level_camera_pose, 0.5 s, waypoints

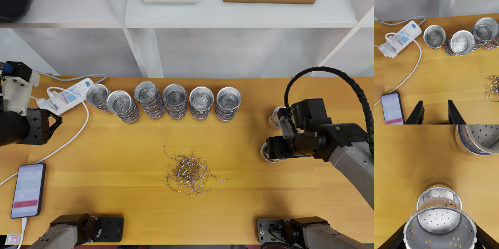R 297 615 146, -2 99 14, 100 0 9, 75. L -308 403 162, 3 87 49, 100 1 -7, 33. Camera 699, 0 94 35, 100 0 0
R574654286498599514600500509075 L423601290503587549600501493033

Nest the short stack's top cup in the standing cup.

R574657287499599515600500509069 L423601290503587549600501493034
